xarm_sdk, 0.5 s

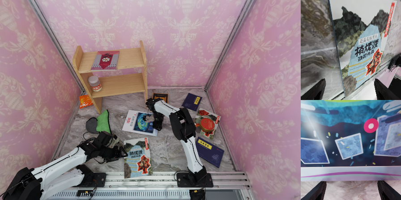R 355 -123 14, -3 -17 -98, 98 -19 0, 78. L 118 124 45, 1 -61 -79, 8 -79 61, 80. Camera -123 -57 885, 64 0 -77, 0 -100 0
right.set_servo_cartesian([355.4, -123.2, 13.7, 179.8, 10.2, 78.8])
right.set_gripper_position(724)
left.set_servo_cartesian([117.9, 123.8, 45.4, 142.7, 2.1, 4.1])
left.set_gripper_position(744)

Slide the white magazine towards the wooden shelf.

right.set_servo_cartesian([360.3, -53.2, -2.1, 182.0, 9.4, 79.6])
left.set_servo_cartesian([119.1, 119.0, 51.7, 140.1, 2.1, 3.5])
left.set_gripper_position(750)
